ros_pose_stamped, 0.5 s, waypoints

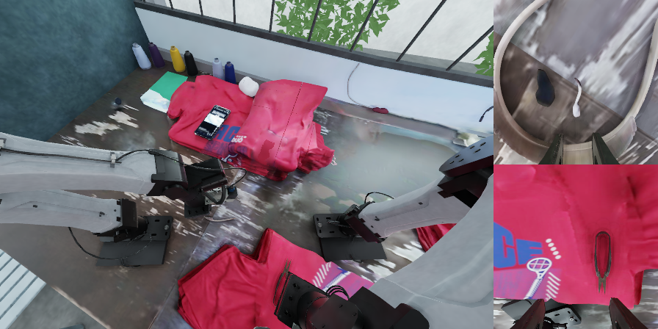R -163 -114 146, -3 -8 -100, 48 87 -8, 57. L 64 124 23, 1 -8 -100, -98 -17 1, 27. Camera -85 0 563, 49 -2 -87, -2 -100 1
right_pose: {position: {x: -0.1629, y: -0.1142, z: 0.1457}, orientation: {x: -0.250, y: -0.967, z: 0.042, w: 0.003}}
right_gripper: {position: 0.0574}
left_pose: {position: {x: 0.0643, y: 0.1244, z: 0.0234}, orientation: {x: 0.766, y: -0.642, z: 0.028, w: 0.029}}
left_gripper: {position: 0.0267}

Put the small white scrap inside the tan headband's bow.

right_pose: {position: {x: -0.1631, y: -0.1144, z: 0.1458}, orientation: {x: -0.248, y: -0.968, z: 0.045, w: -0.001}}
right_gripper: {position: 0.0581}
left_pose: {position: {x: 0.0706, y: 0.1042, z: 0.1164}, orientation: {x: 0.764, y: -0.640, z: 0.066, w: 0.055}}
left_gripper: {position: 0.0605}
